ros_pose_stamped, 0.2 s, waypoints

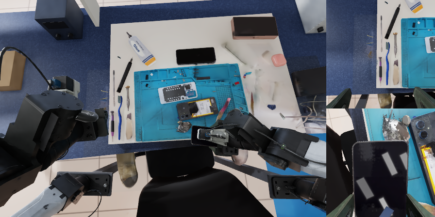R 178 -82 40, 7 40 -91, 99 -11 3, 71. L 226 309 202, 48 3 -88, 9 -100 1, 91. Camera 160 100 608, 22 1 -98, 1 -100 -1
right_pose: {position: {x: 0.1775, y: -0.0820, z: 0.0399}, orientation: {x: -0.728, y: -0.653, z: -0.163, w: 0.126}}
right_gripper: {position: 0.0713}
left_pose: {position: {x: 0.2256, y: 0.3094, z: 0.2022}, orientation: {x: -0.968, y: -0.047, z: -0.247, w: 0.005}}
left_gripper: {position: 0.0912}

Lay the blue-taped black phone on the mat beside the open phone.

right_pose: {position: {x: 0.1745, y: -0.0874, z: 0.0224}, orientation: {x: -0.732, y: -0.656, z: -0.130, w: 0.128}}
right_gripper: {position: 0.0299}
left_pose: {position: {x: 0.2257, y: 0.3097, z: 0.2022}, orientation: {x: -0.968, y: -0.047, z: -0.247, w: 0.006}}
left_gripper: {position: 0.0922}
